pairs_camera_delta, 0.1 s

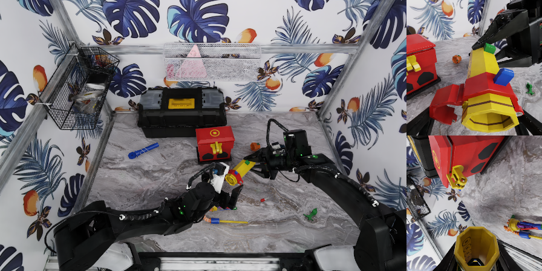R 166 100 814, -78 11 62, 38 86 33, 41. L 91 160 789, 66 -35 66, 75 38 -54, 92. Camera 900, 0 -63 -78

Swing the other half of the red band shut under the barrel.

R: position x=+0 y=+1 z=+0 rotation rx=-0.1 ry=+0.0 rz=+0.0 grip=-41 | L: position x=+1 y=-8 z=-11 rotation rx=-15.3 ry=+13.9 rz=-12.2 grip=+1
